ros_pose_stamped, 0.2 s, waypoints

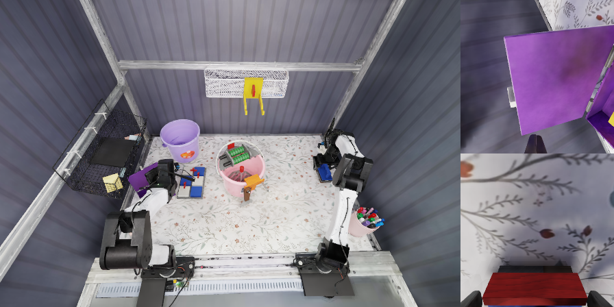R 462 -462 26, 0 0 -100, 1 -100 0, 82. L 344 422 152, 55 71 -44, -37 -27 -89, 0. Camera -141 71 878, 64 -2 -76, -2 -100 1
right_pose: {position: {x: 0.4624, y: -0.4622, z: 0.0265}, orientation: {x: 1.000, y: 0.007, z: 0.002, w: 0.001}}
right_gripper: {position: 0.0821}
left_pose: {position: {x: 0.3438, y: 0.4224, z: 0.1521}, orientation: {x: -0.785, y: 0.323, z: -0.140, w: 0.509}}
left_gripper: {position: 0.0000}

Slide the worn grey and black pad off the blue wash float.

right_pose: {position: {x: 0.4610, y: -0.4616, z: 0.0222}, orientation: {x: 1.000, y: 0.006, z: -0.001, w: -0.001}}
right_gripper: {position: 0.0824}
left_pose: {position: {x: 0.3440, y: 0.4223, z: 0.1522}, orientation: {x: -0.785, y: 0.323, z: -0.140, w: 0.510}}
